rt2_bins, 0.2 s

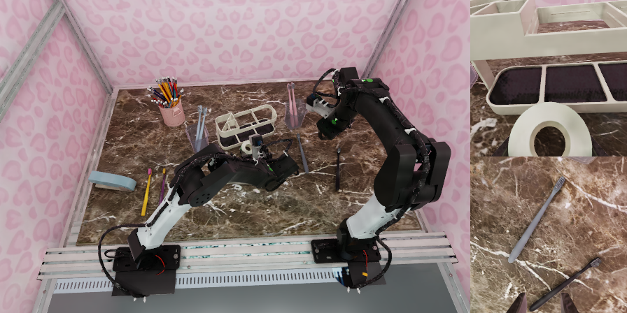R 334 -272 156, 21 11 -97, 58 -81 3, 27. L 360 -29 38, 90 34 -28, 34 -94 -7, 53. Camera -176 21 847, 53 0 -85, -4 -100 -2

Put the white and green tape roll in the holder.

0 128 127 128 128 128 128 178 129 125 125 128 127 127 222
